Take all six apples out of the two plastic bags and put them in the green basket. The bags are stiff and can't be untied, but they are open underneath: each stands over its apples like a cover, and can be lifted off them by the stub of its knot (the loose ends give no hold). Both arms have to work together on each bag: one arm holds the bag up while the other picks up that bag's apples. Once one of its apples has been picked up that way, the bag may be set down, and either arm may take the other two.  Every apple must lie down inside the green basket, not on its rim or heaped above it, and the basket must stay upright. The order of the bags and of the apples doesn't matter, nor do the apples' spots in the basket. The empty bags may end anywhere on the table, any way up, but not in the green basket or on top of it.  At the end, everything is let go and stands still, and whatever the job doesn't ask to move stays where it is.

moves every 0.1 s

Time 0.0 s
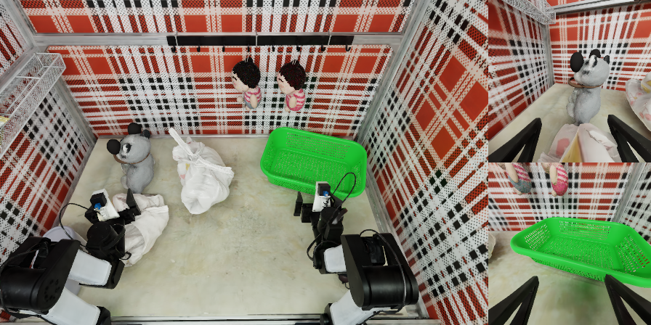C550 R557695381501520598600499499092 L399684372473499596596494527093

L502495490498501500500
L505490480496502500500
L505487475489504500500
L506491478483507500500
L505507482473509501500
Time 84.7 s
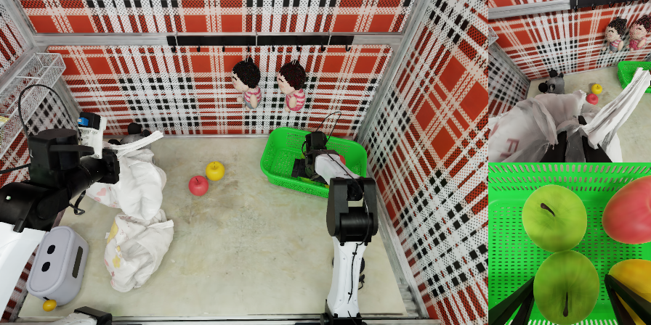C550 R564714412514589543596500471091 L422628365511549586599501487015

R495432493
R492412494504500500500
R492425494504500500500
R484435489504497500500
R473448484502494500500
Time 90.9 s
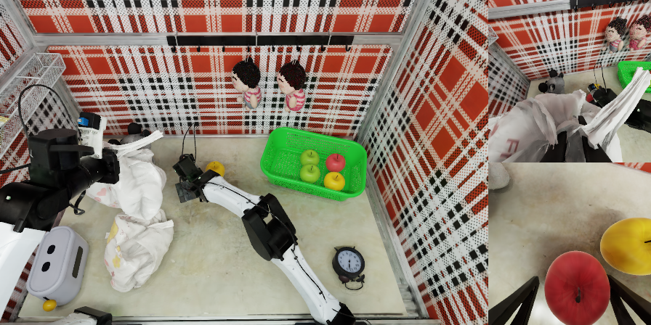C550 R457715401481580557594498535091 L422628365511549586599501487015

R500508507499500502460
R500507504499500501460
R501508503498500501478
R501508503498500501490
R501508502498500501490
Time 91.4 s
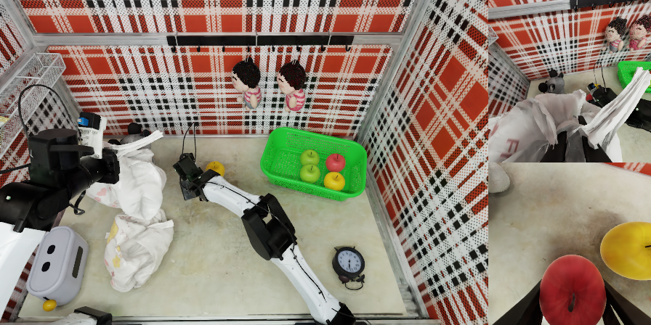C550 R457715402480579557594499535062 L422628365511549586599501487015

R501508502498500501490
R503500498
R505492493
R508478484
R511464476
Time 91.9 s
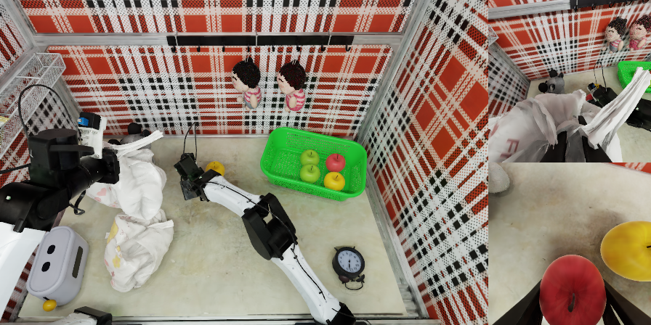C550 R458715401480580557594499535062 L422628365511549586599501487015

R520450475
R525438480500502501490
R529438491502504502490
R533445499503506502490
R541458507502508500490
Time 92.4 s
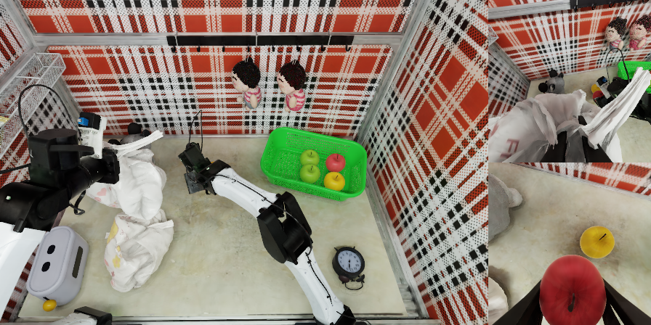C550 R464699398479579558594500534062 L422628365511549586599501487015

R546469510501509499490
R546472511501510498490
R545469510502509499490
R543465510503509499490
R543461510504509500490
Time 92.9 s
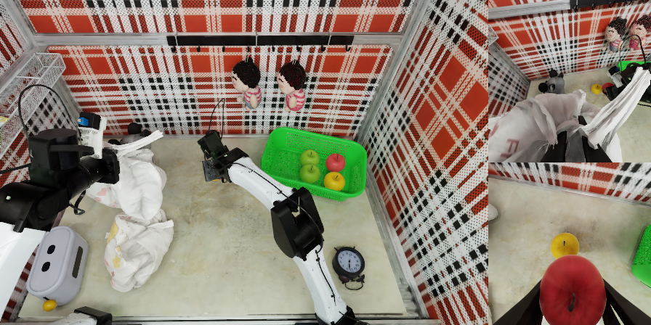C550 R481693406487579560598499522062 L422628365511549586599501487015

R545461510504509500490
R545461511504509500490
R545461511505509499490
R544461511505508499490
R543460511506508500490
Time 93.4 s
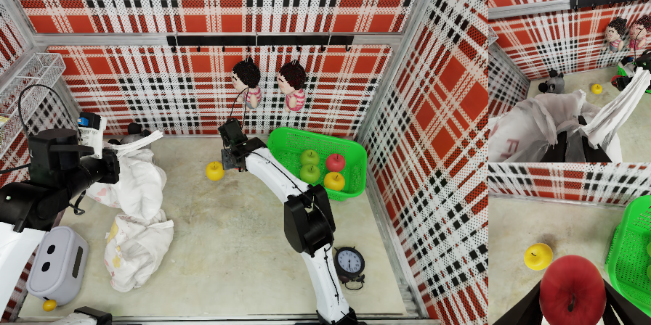C550 R497688413495579561599499511062 L422628365511549586599501487015

R543458511506508500490
R544458511506508500490
R544458510506508500490
R544461509506508500490
R545464509506508500490
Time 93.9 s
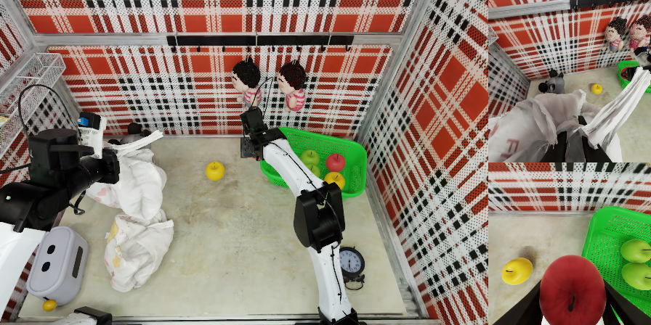C550 R512683419501577563600499501062 L422628365511549586599501487015

R544468510506508500490
R543471511506508500490
R541477513506508500490
R539483515506507500490
R536494517506507499490
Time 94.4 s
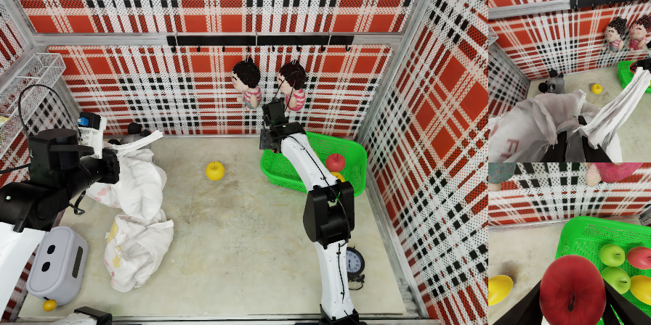C550 R531680426509575565599499488062 L422628365511549586599501487015

R533504519506507499490
R528516520505507499490
R525529520503508499490
R522540518502508498490
R520542517502509499490
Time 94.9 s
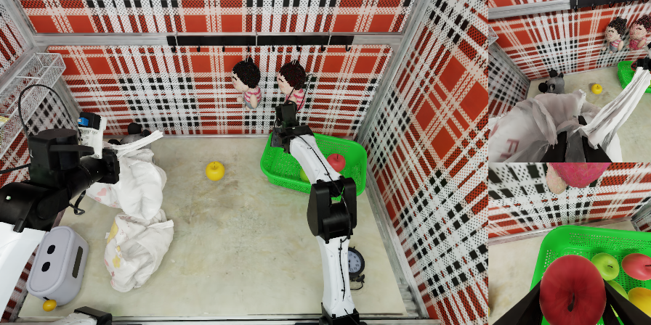C550 R541688433514572568598499480062 L422628365511549586599501487015

R518541515503509499490
R516538515504510500490
R512524510504508500490
R509523508504506500490
R508521506503504499490
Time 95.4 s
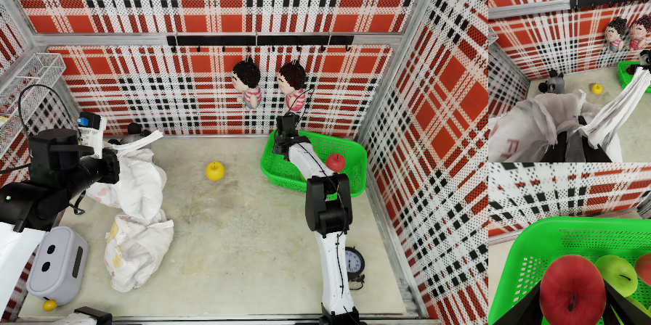C550 R545701438519571568597500474062 L422628365511549586599501487015

R508522506503504499490
R507519504501504499490
R507519501501503499490
R506516500501503499490
R505514500
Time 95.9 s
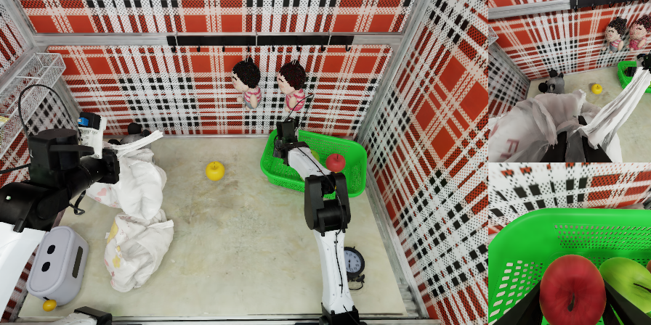C550 R546708439519570568596500473062 L422628365511549586599501487015

R505514500
R505514499
R505515498
R505515498
R506515498
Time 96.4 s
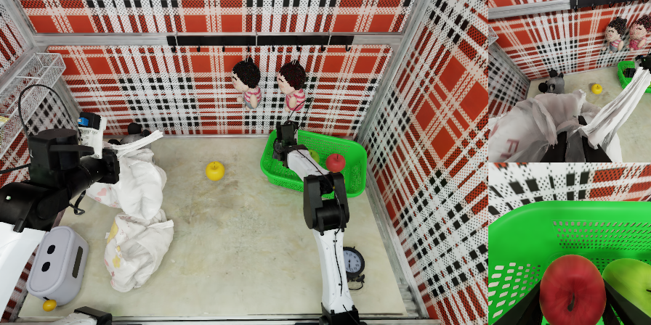C550 R546711441519570569596500473062 L422628365511549586599501487015

R505512498499502499531
R506509497499502499531
R505506497499502499521
R504505497
R504505496
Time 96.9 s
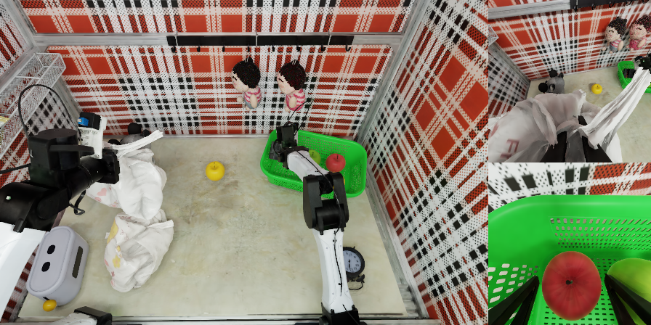C550 R546713441519570569596500473091 L422628365511549586599501487015

R504505496
R504505496
R504504497
R503502497
R502502498
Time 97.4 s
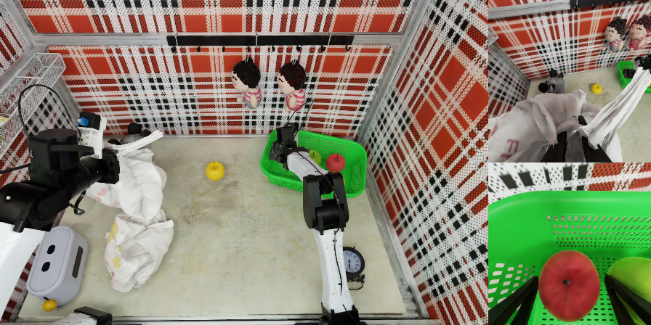C550 R547714440521570569596499472091 L422628365511549586599501487015

R502502498
hold
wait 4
R498476495
R497454492
R495431488
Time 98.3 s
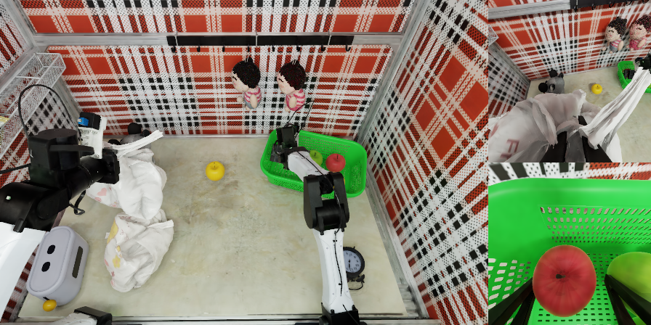C550 R548714438522573565596497471091 L422628365511549586599501487015

R495430493503500501500
R492414495507500501500
R486412490506494501500
R487431491505494500500
R483430485504489500500
